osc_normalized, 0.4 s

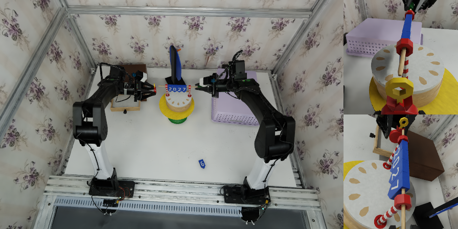R 425 -69 237, 19 91 -37, 89 0 45, 11. L 425 141 197, 12 -97 -20, -99 -12 2, 29. Camera -140 16 950, 50 3 -86, 5 -100 -1

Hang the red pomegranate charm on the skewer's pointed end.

[0.000, 0.000, 0.000, 0.000, 0.000, 0.000, 1.00, -0.006, -0.055, -0.025, 0.000, 0.000, 0.000, 0.52]
